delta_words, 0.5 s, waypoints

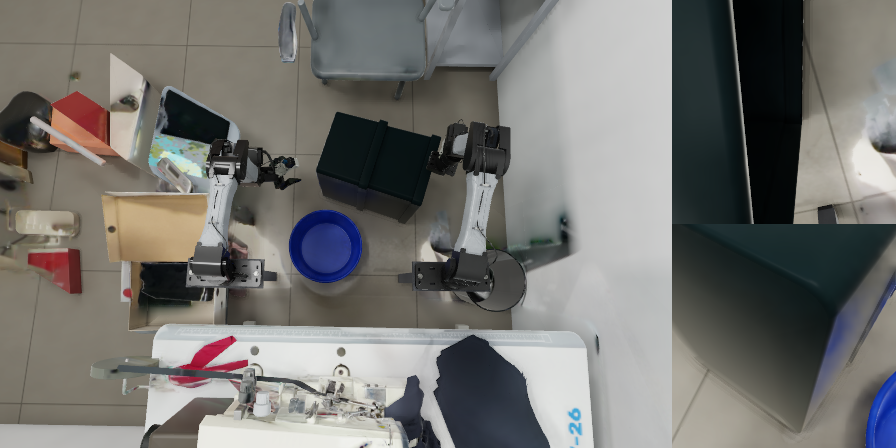R -157 1320 418, 80 55 24, 29 -1 -96, 66. L 374 1283 415, -7 100 3, 94 8 -33, 0. Camera 1705, 0 99 16, 100 0 0

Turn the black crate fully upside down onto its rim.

R up 1 tipaway 0 open 1 L right 2 up 36 near 46 tipnear 2
